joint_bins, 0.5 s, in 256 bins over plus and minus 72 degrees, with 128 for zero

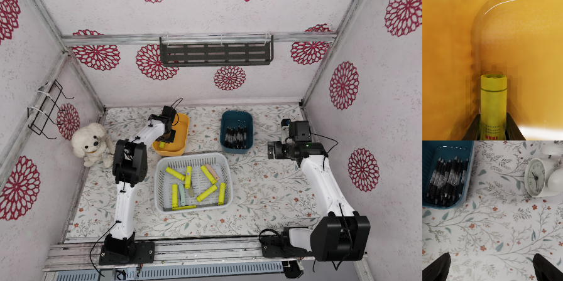R joints 0 75 64 -44 -1 -1, 339 -306 195, 56 0 -83, 1 -100 1, 90. L joints -16 140 115 -48 -18 -2, 527 213 19, 33 22 -92, -13 -95 -28, 25. Camera -113 1 951, 55 -3 -83, -4 -100 1

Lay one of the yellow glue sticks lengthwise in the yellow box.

128 128 128 128 128 128 255 128 128 128 129 128 128 81
